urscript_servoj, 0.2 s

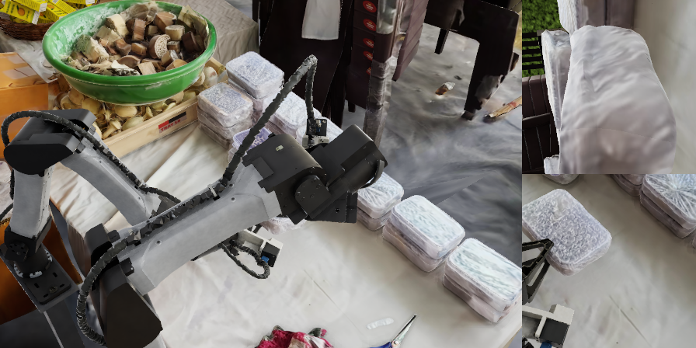R joints -15 86 100 -75 -36 -46, 341 -220 318, 53 46 -71, 65 -76 0, 93. L joints -53 111 57 24 -51 67, 383 -57 110, 95 3 -32, -32 2 -95, 39. Camera -118 -596 917, 50 53 -68, 73 -68 0
servoj([-0.2631, 1.5007, 1.7478, -1.3088, -0.6288, -0.8041]) # right
rq_move(1) # right
servoj([-0.9224, 1.9345, 0.9907, 0.4127, -0.8863, 1.1696]) # left
rq_move(149) # left

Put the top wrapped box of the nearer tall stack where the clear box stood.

rq_move(0) # right
servoj([-0.9890, 2.0112, 1.1285, 0.2029, -0.9786, 1.0058]) # left
rq_move(167) # left
